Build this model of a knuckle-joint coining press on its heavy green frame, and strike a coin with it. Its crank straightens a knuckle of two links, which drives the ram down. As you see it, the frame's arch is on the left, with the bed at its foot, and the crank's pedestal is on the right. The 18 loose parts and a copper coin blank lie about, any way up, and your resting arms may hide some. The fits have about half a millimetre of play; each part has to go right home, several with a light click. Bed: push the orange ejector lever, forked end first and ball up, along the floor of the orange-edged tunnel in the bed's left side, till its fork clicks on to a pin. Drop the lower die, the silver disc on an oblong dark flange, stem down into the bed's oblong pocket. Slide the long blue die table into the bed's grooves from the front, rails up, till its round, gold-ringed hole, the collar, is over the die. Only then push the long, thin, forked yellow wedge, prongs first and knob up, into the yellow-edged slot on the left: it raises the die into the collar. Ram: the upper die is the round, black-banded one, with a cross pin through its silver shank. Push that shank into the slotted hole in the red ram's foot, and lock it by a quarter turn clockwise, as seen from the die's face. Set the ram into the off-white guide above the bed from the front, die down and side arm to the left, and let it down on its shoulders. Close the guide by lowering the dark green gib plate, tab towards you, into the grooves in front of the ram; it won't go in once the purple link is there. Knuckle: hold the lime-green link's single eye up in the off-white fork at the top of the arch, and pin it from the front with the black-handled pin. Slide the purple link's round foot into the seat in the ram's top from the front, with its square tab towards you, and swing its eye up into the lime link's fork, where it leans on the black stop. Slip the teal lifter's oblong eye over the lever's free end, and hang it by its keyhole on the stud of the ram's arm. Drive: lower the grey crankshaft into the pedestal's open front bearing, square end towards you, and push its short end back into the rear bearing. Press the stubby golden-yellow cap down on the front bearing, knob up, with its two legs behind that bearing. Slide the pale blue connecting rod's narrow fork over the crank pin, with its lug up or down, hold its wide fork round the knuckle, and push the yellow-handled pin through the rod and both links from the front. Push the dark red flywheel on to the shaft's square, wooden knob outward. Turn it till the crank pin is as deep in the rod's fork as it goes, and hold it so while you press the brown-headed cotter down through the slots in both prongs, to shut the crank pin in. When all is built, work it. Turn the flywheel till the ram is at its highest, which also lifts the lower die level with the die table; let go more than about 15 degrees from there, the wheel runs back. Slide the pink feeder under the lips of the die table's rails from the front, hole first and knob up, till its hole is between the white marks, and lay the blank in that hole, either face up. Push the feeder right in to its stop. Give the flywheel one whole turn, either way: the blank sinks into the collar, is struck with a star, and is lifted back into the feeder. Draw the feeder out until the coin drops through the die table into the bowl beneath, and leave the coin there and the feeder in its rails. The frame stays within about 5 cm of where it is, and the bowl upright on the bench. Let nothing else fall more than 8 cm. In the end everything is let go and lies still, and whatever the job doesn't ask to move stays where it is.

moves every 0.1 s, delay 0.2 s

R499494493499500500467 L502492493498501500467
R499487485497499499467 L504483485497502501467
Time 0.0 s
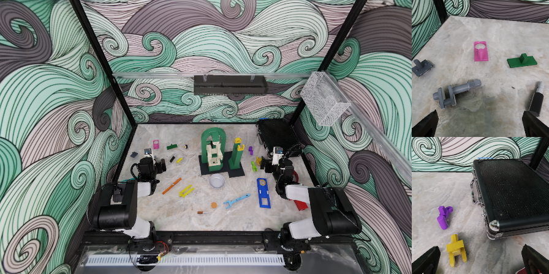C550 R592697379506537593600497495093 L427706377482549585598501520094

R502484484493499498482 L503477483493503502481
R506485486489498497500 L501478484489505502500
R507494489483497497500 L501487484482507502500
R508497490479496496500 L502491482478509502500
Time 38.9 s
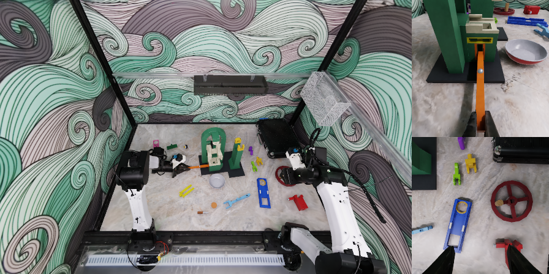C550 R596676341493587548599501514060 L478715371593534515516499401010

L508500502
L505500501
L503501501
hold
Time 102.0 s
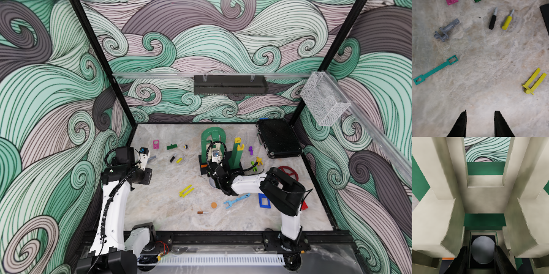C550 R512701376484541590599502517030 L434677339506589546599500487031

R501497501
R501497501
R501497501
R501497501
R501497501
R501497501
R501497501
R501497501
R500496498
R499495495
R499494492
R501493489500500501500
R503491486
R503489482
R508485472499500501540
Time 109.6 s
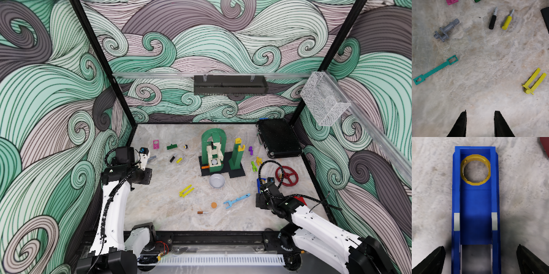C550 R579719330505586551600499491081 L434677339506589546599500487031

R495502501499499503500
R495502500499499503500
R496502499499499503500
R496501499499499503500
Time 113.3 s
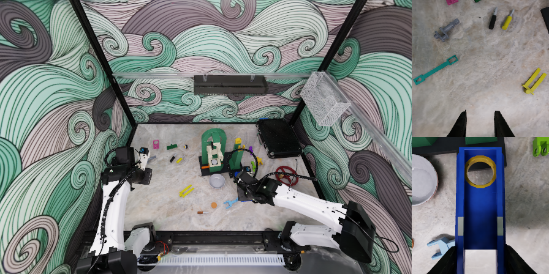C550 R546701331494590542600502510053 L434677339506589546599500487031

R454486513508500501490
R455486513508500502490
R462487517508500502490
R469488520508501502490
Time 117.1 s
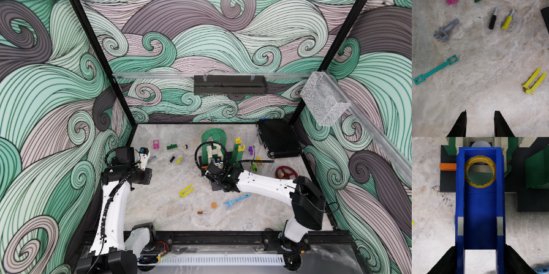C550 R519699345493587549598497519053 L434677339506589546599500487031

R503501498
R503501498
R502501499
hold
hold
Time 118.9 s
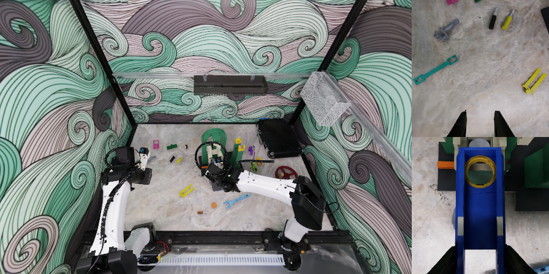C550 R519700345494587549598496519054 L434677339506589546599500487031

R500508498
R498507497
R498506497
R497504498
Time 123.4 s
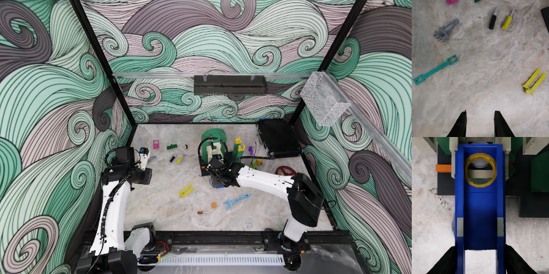C550 R519701349490590543598501520054 L434677339506589546599500487031

R496499511503501500500
R496499510503502500500
R497499508
R498498505
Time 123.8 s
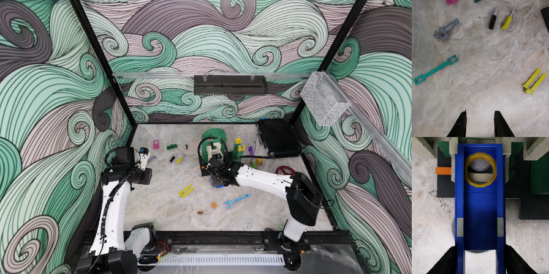C550 R519702350491590544598501519054 L434677339506589546599500487031

R498498504
R498498504
R498498504
R498498504
R498498504
R499498503
R499498503
R499498502
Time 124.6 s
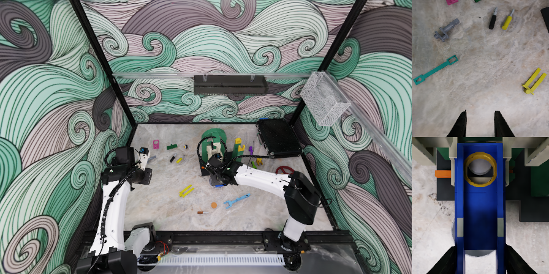C550 R518702351491589544598500519054 L434677339506589546599500487031

R499498502
R499498502
R499498502
R499497502
R499497501
R499497501
R500498501
R500498502
R500498501
R499498503
R499498504
R498499505502500501500
R498499507
R497499509
R497499511502500502500
R496499514503500502500
R496498516503500502500
R496498516502500502500
R497498511
R498499504
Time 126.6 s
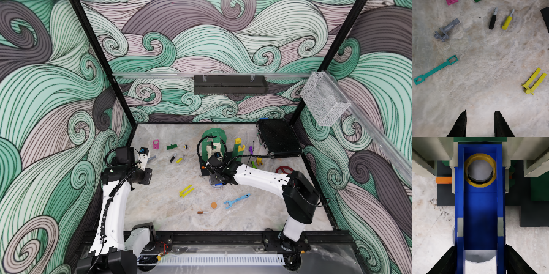C550 R517702354491588547598501517054 L434677339506589546599500487031

R498499504
R498499504
R498499504
R498499504
R498499504
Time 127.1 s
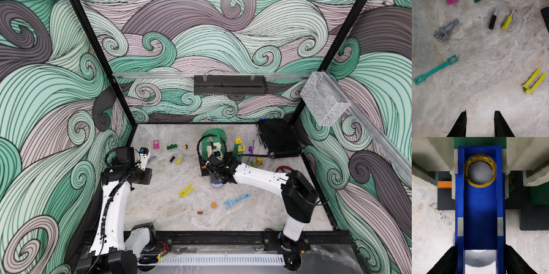C550 R517702354491588547598501517054 L434677339506589546599500487031

R498499504
R498499504
R497499503
R497499503
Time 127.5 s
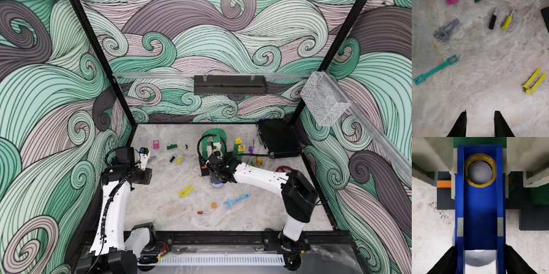C550 R518702354491588546598500518054 L434677339506589546599500487031

R497499504
R499500502
R499500500500500501500
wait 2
R499500500500500501521
R500500500500500501521
R501503496498500500513
R506511485494498496500
R508513482493498495500
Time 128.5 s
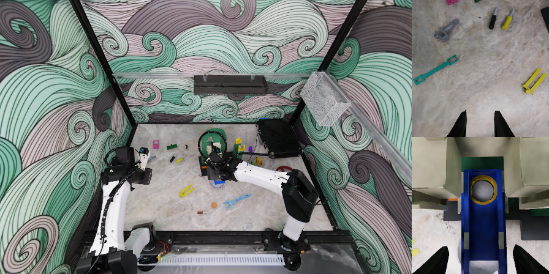C550 R516699359487585551598504517074 L434677339506589546599500487031

R508513483493499495500
R508512485494499496500
R506510487494499497500
R503507490496499498500
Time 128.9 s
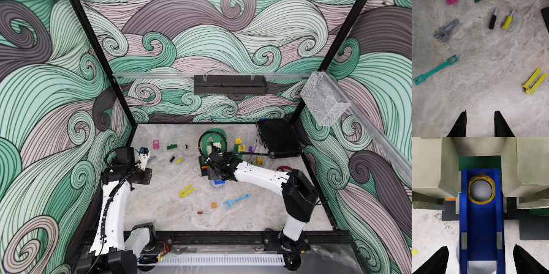C550 R517700358490586549599502517074 L434677339506589546599500487031

R500502495
R498500498
hold
hold
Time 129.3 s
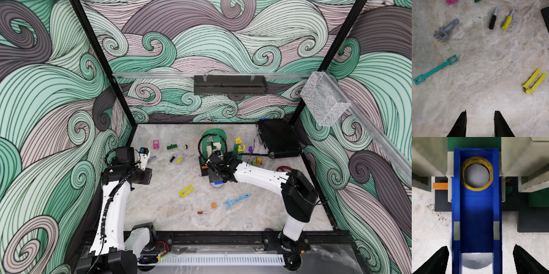C550 R518702355491588546598500518074 L434677339506589546599500487031

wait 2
R498497499
R497496498
R498492496
R499489496
R501484496
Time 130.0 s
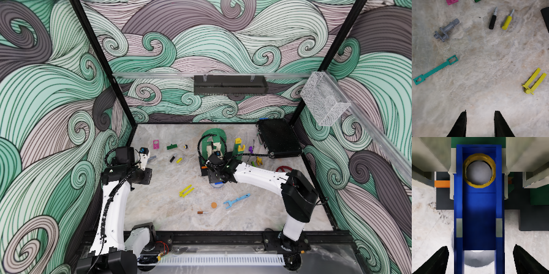C550 R518702354491589545598500519074 L434677339506589546599500487031

R501479496
R500473496503500502500
R499469496503500503500
R496463488502502505495
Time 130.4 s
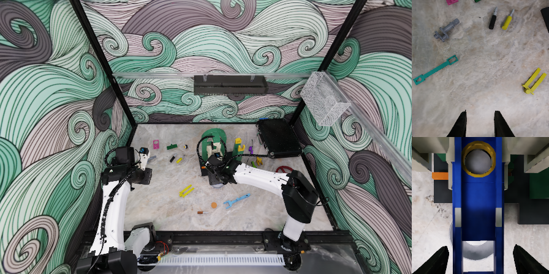C550 R519701351493590543598499519074 L434677339506589546599500487031

R494459479501504507495
R484465472496508510494
R476473470492511513494
R480484479492511510494
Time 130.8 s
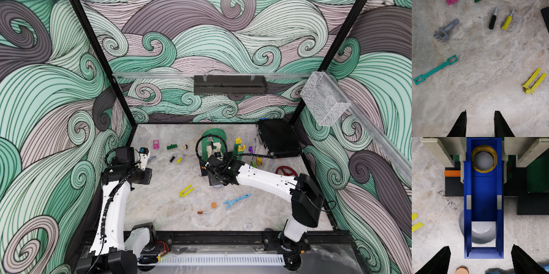C550 R516693345489589543598503518068 L434677339506589546599500487031

R476494482489512509500
R471500484485513508500
R475502489488511507500
R471503487486511507500
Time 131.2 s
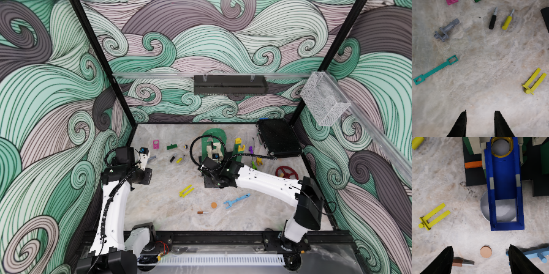C550 R508689339483592537599515507063 L434677339506589546599500487031

R469504485484512507500
R460505483481513508500
R459508480479513508500
R464510478477513507500
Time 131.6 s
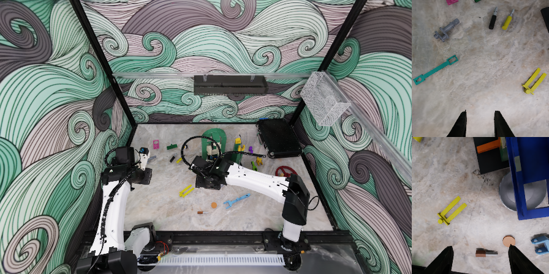C550 R497690335479594526597523494063 L434677339506589546599500487031

R466510478476513507500
R469510482476514507500
R471510486476515506500
R475511493478517503500
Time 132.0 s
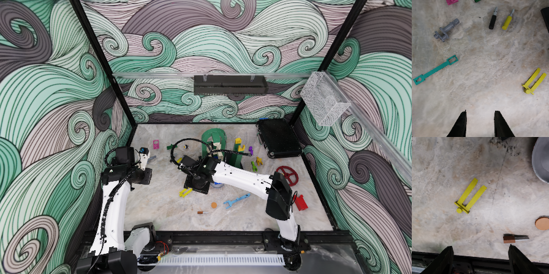C550 R486693330474596508593527476063 L434677339506589546599500487031

R478512500479519501500
R484514508481521498500
R490516513482522495500
R497519518484523492500
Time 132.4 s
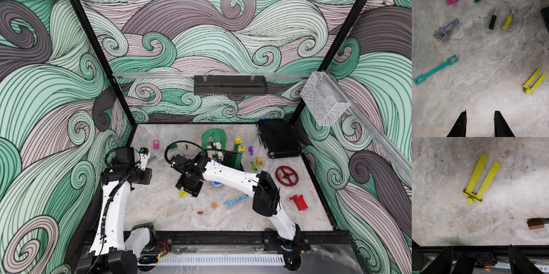C550 R476697328470595494587524457063 L434677339506589546599500487031

R502522519485523490500
R507517512489516491500
R510518508490514492500
R511516507492512492500
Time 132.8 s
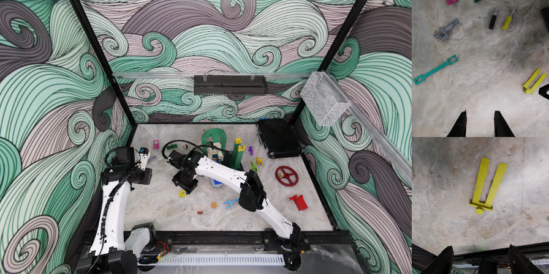C550 R473702334473596489577514438063 L434677339506589546599500487031

R507515509493512494500
R506514509495509495500
R508514507495507495500
R507512505496505496500
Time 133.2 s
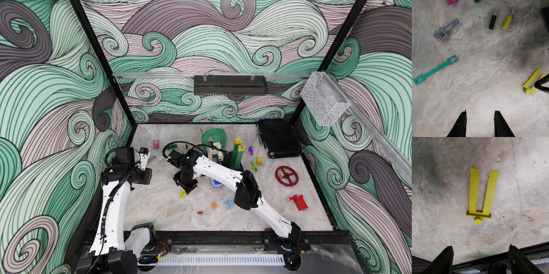C550 R474705335477596486571507430063 L434677339506589546599500487031

R505513506497505497500
R505514506497505497500
R505516507497505497500
R506518507497504496500
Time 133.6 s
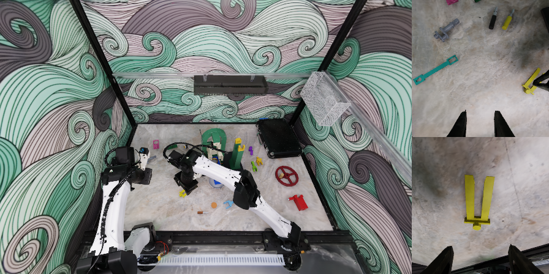C550 R474707335478596485569505428063 L434677339506589546599500487031

R506517506497503496500
R505515505497503497500
R504510506498502498500
R504506506
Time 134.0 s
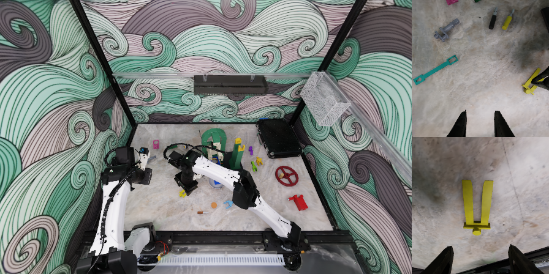C550 R474710335479597484568502426063 L434677339506589546599500487031

R504506506
R504506506
R504505505
R503503503
hold
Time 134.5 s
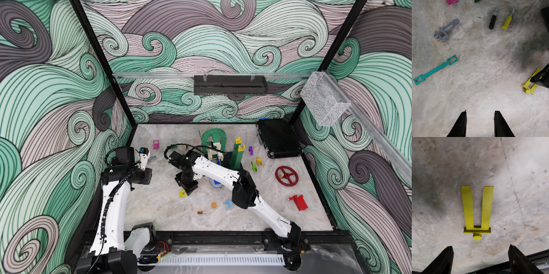C550 R475711337480597484567501425063 L434677339506589546599500487031

hold
R500500498
R501501498
hold
